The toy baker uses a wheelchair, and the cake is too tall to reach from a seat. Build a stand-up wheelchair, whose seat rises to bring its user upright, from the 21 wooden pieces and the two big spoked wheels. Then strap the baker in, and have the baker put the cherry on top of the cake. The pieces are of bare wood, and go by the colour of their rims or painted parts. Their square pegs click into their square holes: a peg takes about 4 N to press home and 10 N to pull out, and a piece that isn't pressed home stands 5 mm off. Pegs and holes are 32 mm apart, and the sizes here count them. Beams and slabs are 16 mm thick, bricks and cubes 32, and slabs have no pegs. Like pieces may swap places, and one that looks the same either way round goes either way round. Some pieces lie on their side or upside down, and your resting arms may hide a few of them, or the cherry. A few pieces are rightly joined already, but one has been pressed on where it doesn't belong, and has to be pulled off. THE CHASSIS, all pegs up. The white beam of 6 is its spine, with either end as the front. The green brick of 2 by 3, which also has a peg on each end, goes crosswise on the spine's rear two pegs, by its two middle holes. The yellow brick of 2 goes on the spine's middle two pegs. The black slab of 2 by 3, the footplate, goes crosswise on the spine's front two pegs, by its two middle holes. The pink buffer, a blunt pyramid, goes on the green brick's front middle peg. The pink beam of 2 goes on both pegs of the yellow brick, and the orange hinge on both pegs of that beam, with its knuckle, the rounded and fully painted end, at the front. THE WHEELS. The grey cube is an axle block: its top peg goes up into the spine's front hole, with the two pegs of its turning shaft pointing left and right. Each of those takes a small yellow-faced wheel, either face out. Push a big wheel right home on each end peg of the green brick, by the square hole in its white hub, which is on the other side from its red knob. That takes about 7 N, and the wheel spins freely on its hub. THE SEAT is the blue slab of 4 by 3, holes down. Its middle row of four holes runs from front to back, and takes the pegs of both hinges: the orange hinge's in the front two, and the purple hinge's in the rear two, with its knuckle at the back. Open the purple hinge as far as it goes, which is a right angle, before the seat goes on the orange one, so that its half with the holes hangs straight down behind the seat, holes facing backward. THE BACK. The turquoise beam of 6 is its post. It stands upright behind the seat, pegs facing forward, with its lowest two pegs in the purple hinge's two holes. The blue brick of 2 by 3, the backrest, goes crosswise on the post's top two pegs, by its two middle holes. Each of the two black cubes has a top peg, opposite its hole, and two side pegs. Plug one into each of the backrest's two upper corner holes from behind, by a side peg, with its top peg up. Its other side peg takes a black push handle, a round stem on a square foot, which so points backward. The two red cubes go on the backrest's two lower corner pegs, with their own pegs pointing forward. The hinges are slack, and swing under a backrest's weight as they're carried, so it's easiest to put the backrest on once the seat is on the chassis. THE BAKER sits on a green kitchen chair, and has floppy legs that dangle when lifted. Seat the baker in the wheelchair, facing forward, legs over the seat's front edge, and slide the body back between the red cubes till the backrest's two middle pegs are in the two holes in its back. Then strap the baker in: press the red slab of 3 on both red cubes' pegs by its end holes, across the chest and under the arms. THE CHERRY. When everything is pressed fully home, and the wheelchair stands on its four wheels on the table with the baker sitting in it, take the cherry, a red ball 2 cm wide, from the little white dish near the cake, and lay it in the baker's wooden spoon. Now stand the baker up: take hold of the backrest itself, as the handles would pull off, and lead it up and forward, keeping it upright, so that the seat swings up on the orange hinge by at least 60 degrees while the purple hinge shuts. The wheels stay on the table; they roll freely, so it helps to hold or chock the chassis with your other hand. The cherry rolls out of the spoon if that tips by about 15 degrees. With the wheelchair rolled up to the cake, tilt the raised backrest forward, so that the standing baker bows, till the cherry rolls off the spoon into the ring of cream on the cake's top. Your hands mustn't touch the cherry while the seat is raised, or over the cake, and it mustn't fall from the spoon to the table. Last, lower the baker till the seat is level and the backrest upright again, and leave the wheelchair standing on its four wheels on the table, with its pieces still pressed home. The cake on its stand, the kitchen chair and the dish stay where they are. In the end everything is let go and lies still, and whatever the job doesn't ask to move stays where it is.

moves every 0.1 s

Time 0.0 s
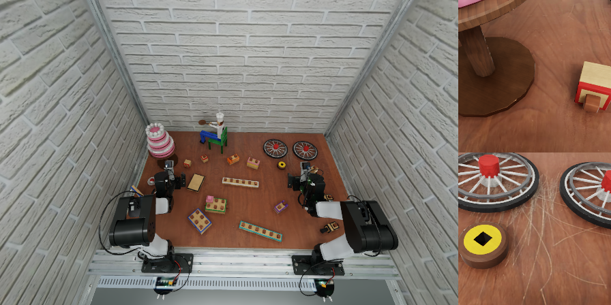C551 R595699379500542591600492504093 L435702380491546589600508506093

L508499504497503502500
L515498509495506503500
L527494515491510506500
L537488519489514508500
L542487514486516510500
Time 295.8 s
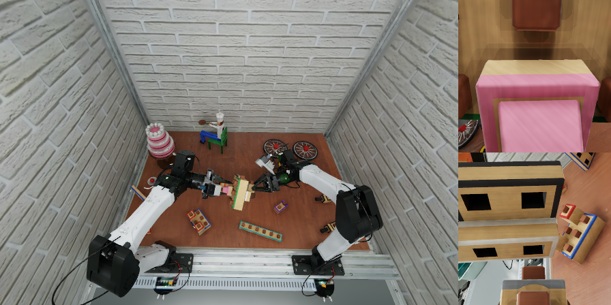C551 R529669341405519473497577563031 L509650331597522492481558421031

R501493495500499503490 L500486494504504495490
R501493495500499503490 L500486494504504495490
R501493494500499503490 L500485494504504495490
R501493495500499503490 L500486494504504495490
R501493495500499503490 L500485494504504495490
R501493494500499503490 L500486494504504495490
R501493494500499503490 L500486494504504495490
R501493495500499503490 L500485494504504495490
R501493494500499503490 L500485494504504495490
R501493494500499503490 L500485494504504495490
R501493494500499503490 L500486494504504495490
R501493494501498502490 L499487494505504494490
R501494494501498501490 L498489494505503493490
R501494494503498498490 L497493492506502492490
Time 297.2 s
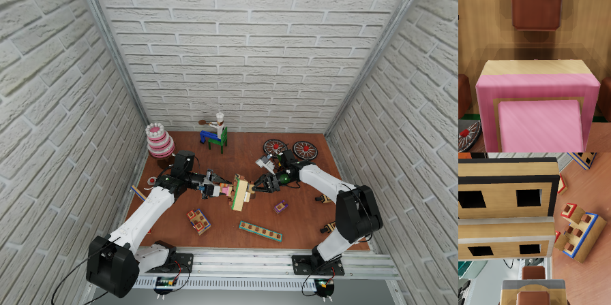C551 R529669340406519473497577563031 L509650330598519491481560422031

R500495496504498496490 L496495492506501491490
R500496497504498495490 L497493494507501491490
R501499497504499493490 L498491496508501490490
R502503497504499492490 L498491497508501490490
R502504497504499492490 L498491496508500491490
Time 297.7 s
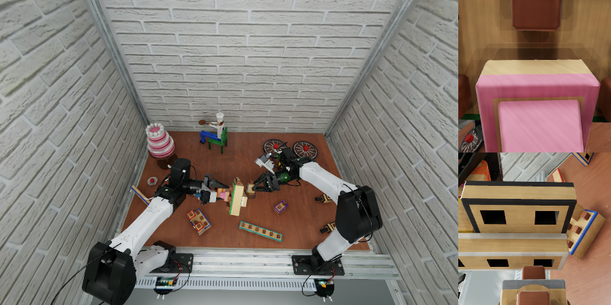C551 R529667340407524472499575566031 L508653328599512492487562423031

R502503497504499493490 L498489497508500492490
R502502498504499493490 L498487498509500492490
R502502498503499494490 L499487499508500494490
R501501498503499496490 L499488500507500496490
R501501498502499497490 L499488501506500497490
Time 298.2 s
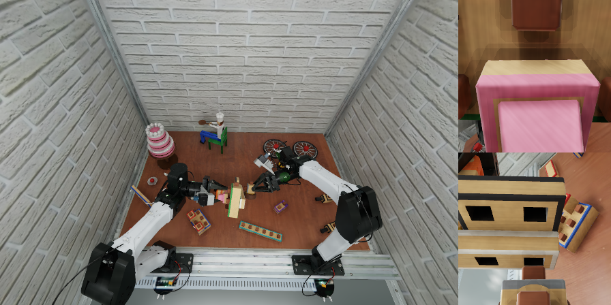C551 R529668340409529472502573568031 L507653327599506492490566425031

R501501498 L499490501505499498490
R502501499 L499491502504499498490
L499492502504499498490
L499493502504499498490
L499494502504498499490
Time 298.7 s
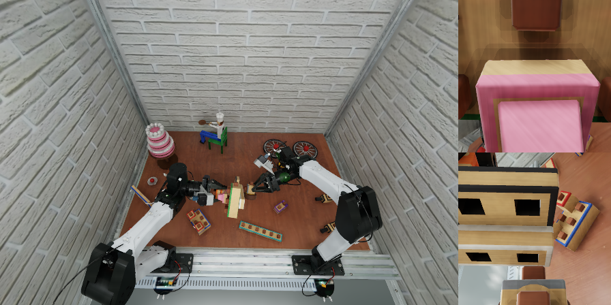C551 R529668339409529471502573568031 L507652327599505491490567427031

L499495502503498499490
L499495502503498499490
L499495502503498499490
L500495502503498499490
L500495502503498499490
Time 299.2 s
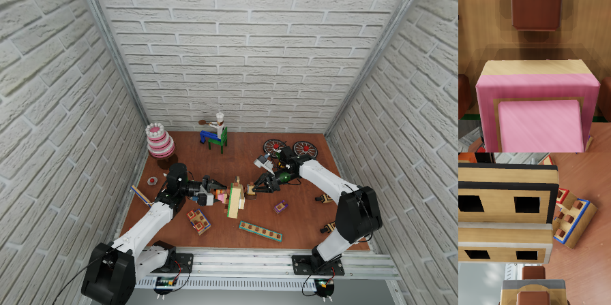C551 R529668339409531471503572569031 L507652327599505491490567427031

L499495502503498499490
L499495502503498499490
L500495502503498499490
L500495502503498499490
L499494502503498499490
L499495502503498499490
L500495502503498499490
L500495502503498499490
L500495502503498499490
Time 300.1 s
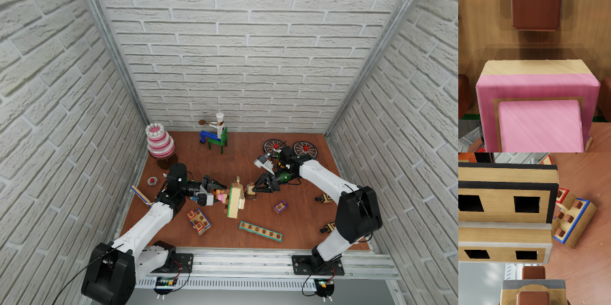C551 R529668339409531471503572569031 L507652327599505491490567426031

L499495502503498499490
L499495502503498499490
L500495502503498500490
L500496503
L500496503
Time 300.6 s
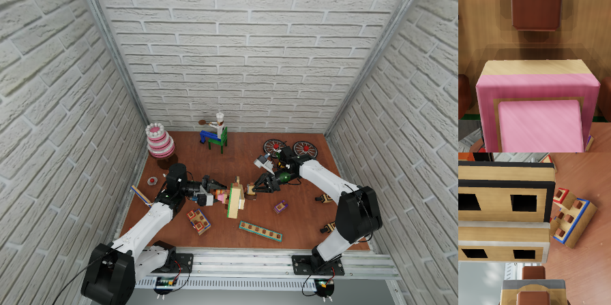C551 R529668339409531471503572569031 L507651326600505491490568427031

L500496503
L500496503
L500495503
L500495503
L500495503
R498500497499502501490 L500495503
R497499495498503502490 L500495503502498499490
R497499492498503502490 L500495503
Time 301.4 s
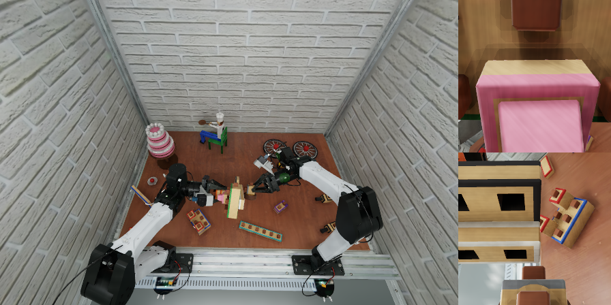C551 R529669339409531473505574567031 L507651326600505491490568427031

R497495492499502502490 L500496504
R497492494 L500497504
R498493495 L500497503
R499495493 L500497503
R499495492 L500497503
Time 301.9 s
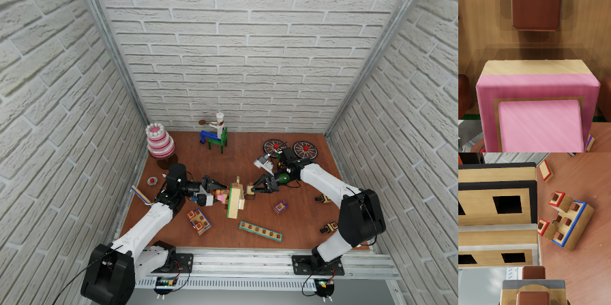C551 R529669339408531474506575566031 L507651326600504491491568427031

R500496492 L500497503
R500496492 L500497503
R500496492 L500497504
R500496492 L500498503
R500496492 L500498503
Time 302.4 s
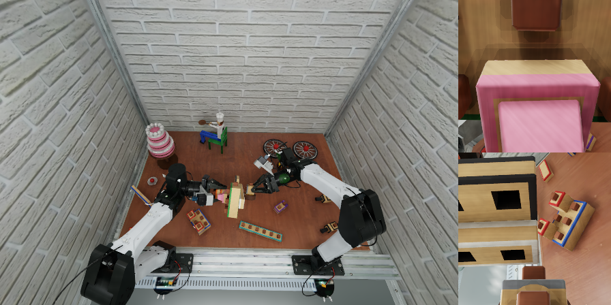C551 R529669339408531474506575566031 L507651327600504492491568427031

R499495493 L500499502
R499496495 L500499502
R499497498 L500499502
L500499502
L500499502
L500499502
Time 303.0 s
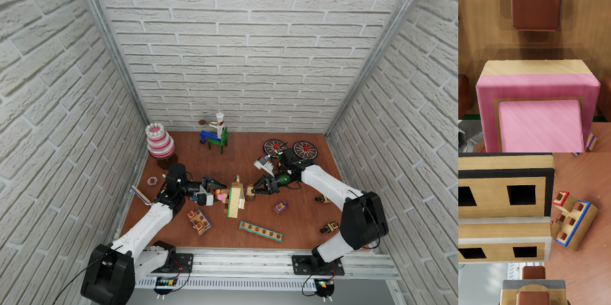C551 R529668338408530474505574567031 L507651327600504492492568428031

hold
hold
hold
hold
R499497500501499500490
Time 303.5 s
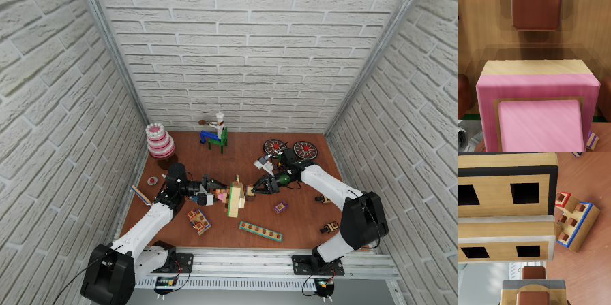C551 R528668338408530474505574567031 L507650327600504493492569428031

R497494501502498500490
R498494501
R498495503
R499498503
R500499503
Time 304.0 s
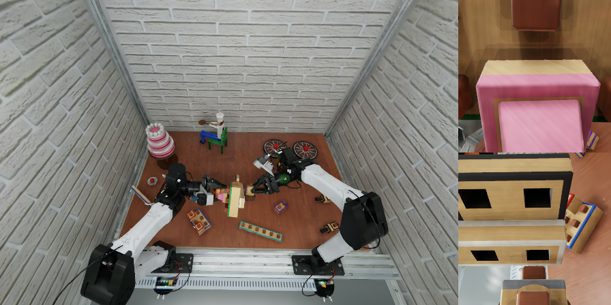C551 R528666337408530473504573568031 L507650327600504493492569428031

R499499503
R499499503
R499499504
R499499503
R499499503
R499499504
R499499503
R499499503
R499499504
R499499503
R499499503
R499499503
R499499503
R499499503
R499499503
R500501503
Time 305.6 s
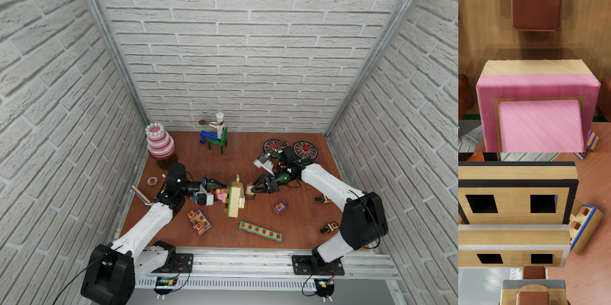C551 R528665338408530473503572569031 L507650327600504493492569428031

R500503502
R500504501
R500504501
R500504502
R500504502
R499504503
R497505504
R497505504
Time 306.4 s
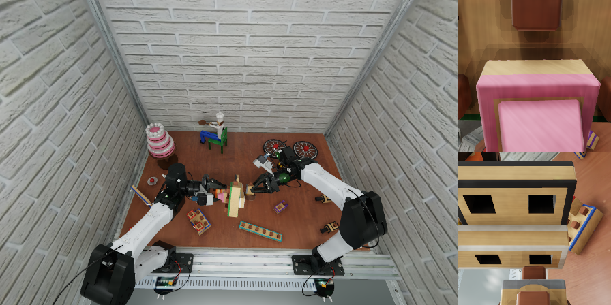C551 R528666338409530473503572569031 L507650327600504493492569428031

R498504503
R499503504
R499503504
R499503504
R499503504
R499503504
R499503504
R499502503
R499501502
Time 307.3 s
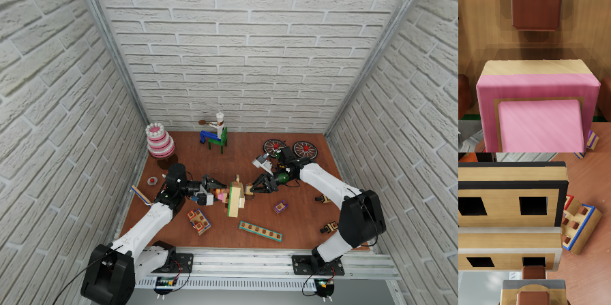C551 R527666338409530472503573568031 L507650327600504493492569428031

hold
hold
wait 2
R500500501
R501499501
hold
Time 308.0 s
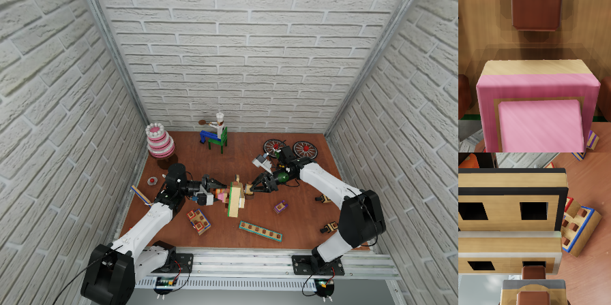C551 R527666339408529473503572569031 L507650327600504493492569428031

hold
R501502500
R501502500
R501502500
R501502500
R501501499
R501501499
R501502499
R501501499
R501502499
R501501499
R501502499
R501501499
R501501499
R501502499
R501501499
R501502499
R501501499
R501501499
R501501499
R501502499
R501501499
R501501499
R501501500
R500501499
R499501499
R498500500
R498500500
R497499500
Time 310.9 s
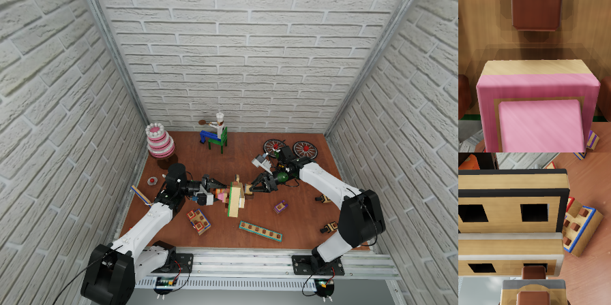C551 R527666338409529472503573568031 L507650327600504493492569428031

R496498501
R494497501
R492496501
R492495500
R493495499503499500490
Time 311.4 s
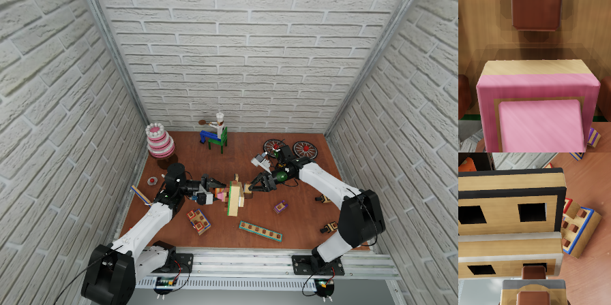C551 R526666339408530473505574567031 L506650328600504494493569428031

R494495498503499500490
R494495498504498501490
R495495498504498501490
R495495497503498501490
R497496498
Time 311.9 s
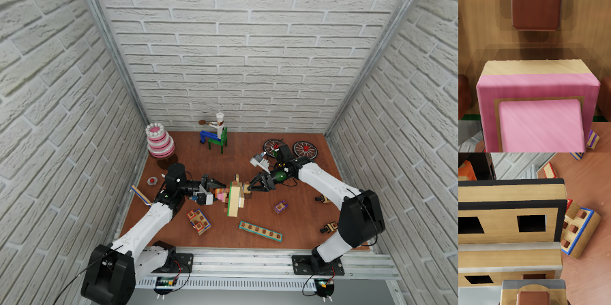C551 R525666339409531473505574568031 L507650327600504493492569428031

R498497499
R498497499
R498497499
R498497499
R498497499
R498497499
R498497499
R498497498
R498497498
R498497498
R498497498
R498497498
R498497498
R499497498
R499497498
R499497498
R499497498
R499497498
R499497498
R497498500 L500501499
R495499502501498501490 L500501498500501500490
R495498502 L501500497500502500490
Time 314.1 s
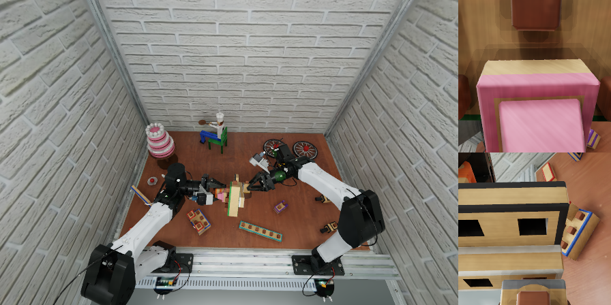C551 R524665339409532473505572569031 L507650328600504493493569428031

R494498501501498502490 L501500496500503500490
R495498499501498503490 L502501494499504500490
R495497500501498503490 L502501493499504500490
R494496499502497504490 L502500491499505500490
R493495499502497505490 L503500489499506500490
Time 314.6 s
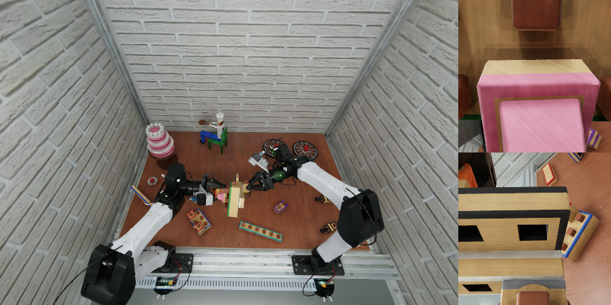C551 R523665340409532473504571570031 L507650327600504493492570429031

R492494499503497505490 L503500488498507500490
R491493499503497505490 L504499487498508500490
R491494499503497505490 L504499487498508500490
R491494499503497505490 L503499487498508500490
R491494499503497505490 L503499487498508500490
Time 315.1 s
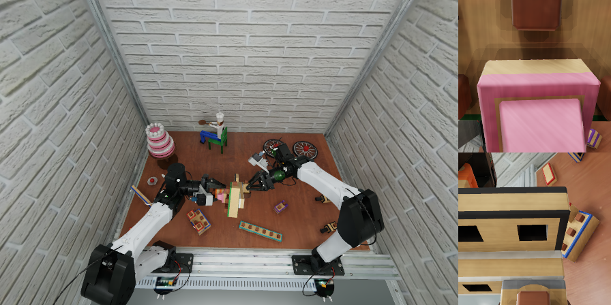C551 R523665340409532473504571570031 L507650327600504493492571430031

R491494499502497505490 L504499487498508500490
R491493499502497505490 L504499487498507500490
R491493499502497505490 L503499487497507500490
R491493499503497505490 L503499488497507500490
R491493499502497505490 L504499488497507500490
R491494499502497505490 L504499488497507500490
R491493499502497505490 L503499488497507500490
R491494499502497505490 L503499488497507500490
R491493499502497505490 L504499488498507500490
R493495500502497504490 L503500491497506500490
R495497500501498503490 L502500494497504500490
R497498500499499502490 L501500496497502500490
R498500501 L501501499497501501490
R499501501498500501490 L500501500497500501490
R500502501 L500501501497499501490
R500501501497500500517
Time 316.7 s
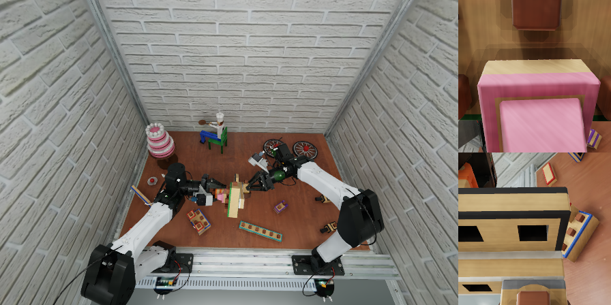C551 R523665340409532473504571571031 L507650327600504492492571430031

R500501501497500500517
R500501501497500500516
R503505503497502499500
R503505503497502499500
R503505503497502499500
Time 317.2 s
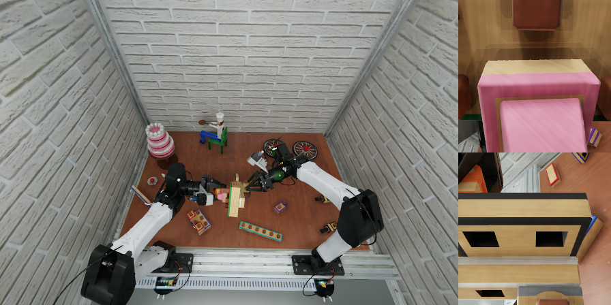C551 R522664339409532472502570571047 L507650328600504494492570429031

R515502506497502499500
R526500510497502499500
R537501517496503495500
R544504522495504491500
R535510513493503490500
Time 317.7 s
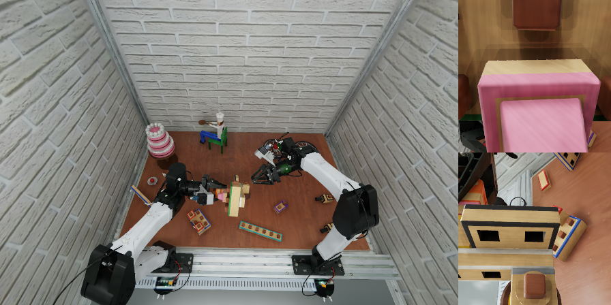C551 R530660347409533475505568573047 L507651328600505493492567427031

R528524509491504484500 L500497500
R524534511490505478500 L500497500
R524540520490508473506 L499499501498500500490
R526543527491511471506 L499500503494499501490
R530544529490514469506 L499503506487498502490
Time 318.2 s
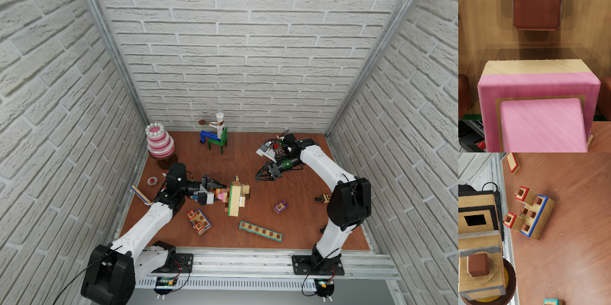C551 R535667353416549478522569569053 L507651328600505493491564424031

R533544531490516469500 L499505508482497503490
R535543533491517470500 L498507510477497504490
R537543533491518470500 L498508510475496505490
R539541534492519470505 L497508510474496505490
R540539535493520471505 L496508510473495505490
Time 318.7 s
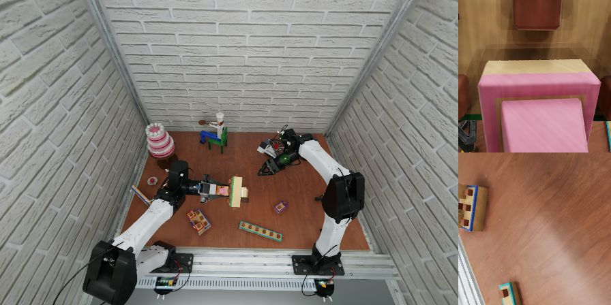C551 R542677364430570487551562560058 L507654330599510495492540409031

R542537535494521472505 L496509509473495504490
R544537534495522472500 L496509509472495504490
R546535534496523473500 L496509508473496504490
R548534535496523473500 L496508508473496504490
R550531535497524474505 L496507507473496504490
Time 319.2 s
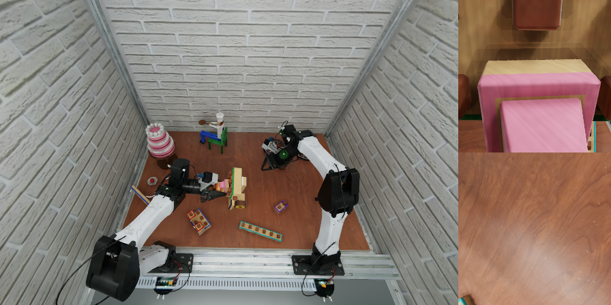C551 R552685376449586498576547545062 L506658334599516498497506400031

R551530535498524474505 L495508506473496503490
R552529533498525474505 L496507505473496503490
R553527533499525475500 L496506504473496503490
R554525532500526475500 L497503503473496502490
R556523531501526476500 L497502503473496502490
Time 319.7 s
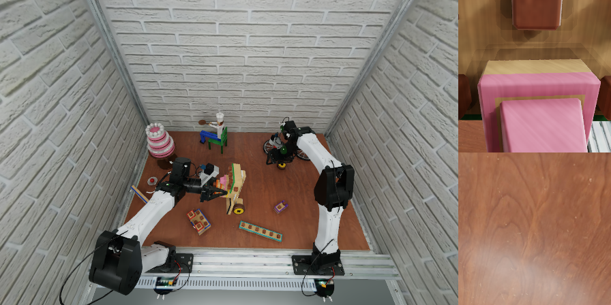C551 R562691387468594508592528528068 L505661336598521499504476403031

R556521529501526476505 L497502503473496502490
R556519528502526477505 L497501503473496502490
R553518524502524479500 L497501502473496502490
R549516520502522482500 L497501501472496501490
R541514514500517485500 L497501501472496501490
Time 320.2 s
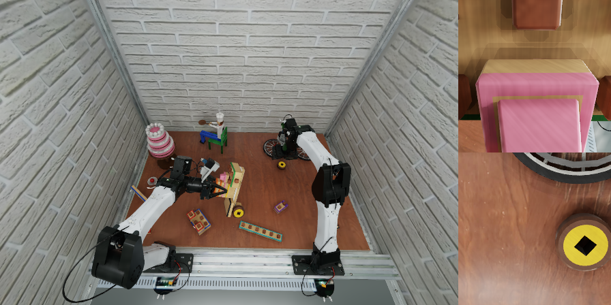C551 R574694397490598517599509506072 L504663337596526499515443419031

R533512509500513489500 L497501501472496501490
R528511504499509491500 L497500501473496501490
R526512501498508492500 L497500500473496501490
R525511500498507492500 L497500499473496501490
R524512500498507493500 L497500498472496501490
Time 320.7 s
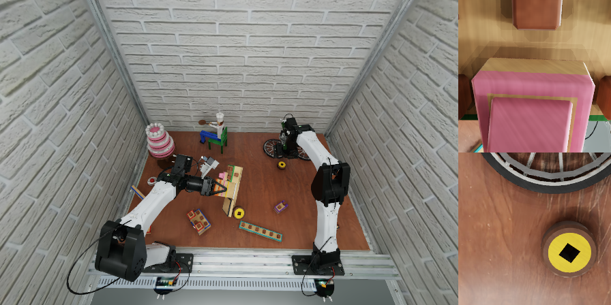C551 R575694398494598519600506502072 L503665338595531497524421444031

R524512500497506493500 L497499499472495501490
R524512500497506493500 L497499499472495500490
R524512500497506493500 L497500500472495500490
R524512500497506493500 L498501501471495500490
R524512500497506493500 L498501502471495500490
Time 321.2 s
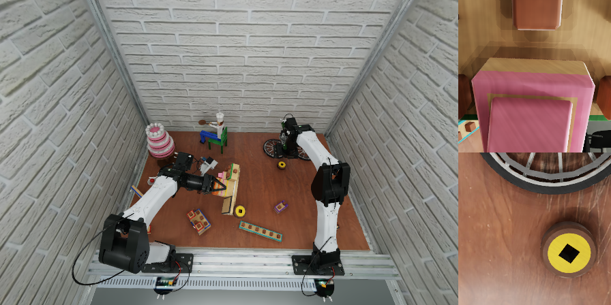C551 R576694398494598519600506501072 L502667340593535494533409475031

R524512500497506493500 L498500501471496500490
R521510499497506494500 L498500501471496500490
R514507498498504495500 L498500500471495500490
R506503498499502497500 L498500499471495500490
R502502497 L498500499470495500490
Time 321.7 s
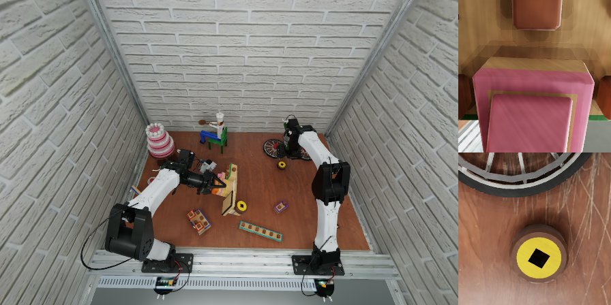C551 R581696399500598518600501496072 L502669341592538490539408508031

R501502497 L498500500470494500490
R500502497 L498500499470494500490
R500502497 L498500498470494500490
R500502497 L499499499469494500490
R500502497 L498499499469493500490
